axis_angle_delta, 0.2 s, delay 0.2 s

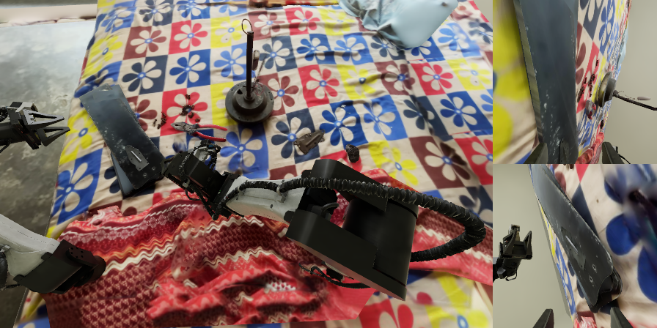R 256 129 82, 47 75 -46, -25 -39 -89, 43. L 409 480 86, 53 -75 -40, 26 -30 92, 41. Camera 60 -72 577, 37 -3 -93, -4 -100 2

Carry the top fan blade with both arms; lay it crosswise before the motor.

right position: 0.6 1.3 -5.1; rotation: 0.03 -0.08 -1.00 1.7; gripper: 4.2
left position: 0.0 0.0 0.0; rotation: 0.79 0.57 -0.23 0.1; gripper: 4.0
